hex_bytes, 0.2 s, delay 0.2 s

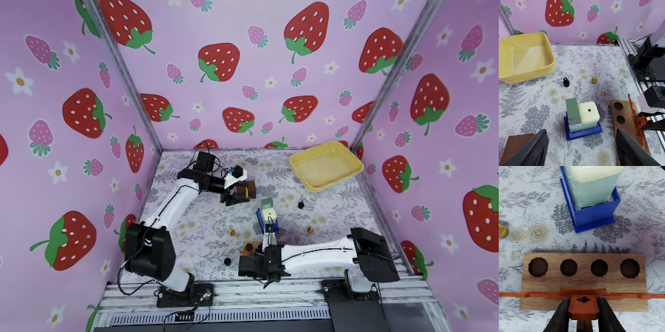R 72 818 256, 2 82 57, 100 0 -3, 26. L -13 659 423, 91 42 2, 3 -1 -100, 65. Camera 911, 0 77 64, 100 0 0

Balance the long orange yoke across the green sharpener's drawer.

82780081E800800800CBA80080080080080080045A
